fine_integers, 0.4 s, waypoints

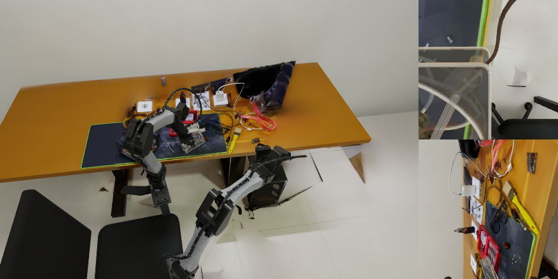R 477 116 228, 27 87 -41, -2 -43 -90, 54. L 224 352 107, 42 -20 -88, -6 -98 20, 4. Camera 24 -494 1152, 21 62 -76, 94 -33 0
47657,11640,22787,-19986,1954,-2634,5351,22428,35196,10707,28631,-158,6425,420

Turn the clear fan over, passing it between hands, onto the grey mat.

45988,18099,22322,-18677,1299,-996,5256,24475,35352,13806,27126,16,9693,0
